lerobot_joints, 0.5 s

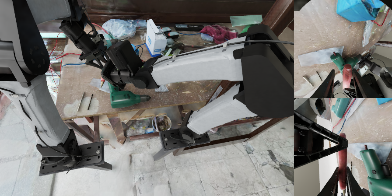R joints 49 82 42 4 3 74, 272 80 122, 57 58 -58, -17 -61 -77, 18. L joints -9 113 94 -77 31 6, 332 78 119, -17 -50 -85, -18 -83 53, 43. Camera -95 15 525, 50 -18 -85, -19 -98 9
{"right_j1.pos": 49.1, "right_j2.pos": 81.8, "right_j3.pos": 41.8, "right_j4.pos": 4.2, "right_j5.pos": 3.0, "right_j6.pos": 74.1, "right_grip.pos": 20, "left_j1.pos": -9.1, "left_j2.pos": 112.6, "left_j3.pos": 93.9, "left_j4.pos": -77.2, "left_j5.pos": 31.4, "left_j6.pos": 5.9, "left_grip.pos": 47}

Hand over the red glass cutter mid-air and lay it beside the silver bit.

{"right_j1.pos": 49.2, "right_j2.pos": 82.0, "right_j3.pos": 41.8, "right_j4.pos": 4.4, "right_j5.pos": 2.8, "right_j6.pos": 74.1, "right_grip.pos": 0, "left_j1.pos": -9.9, "left_j2.pos": 109.9, "left_j3.pos": 91.5, "left_j4.pos": -74.6, "left_j5.pos": 31.5, "left_j6.pos": 4.4, "left_grip.pos": 0}
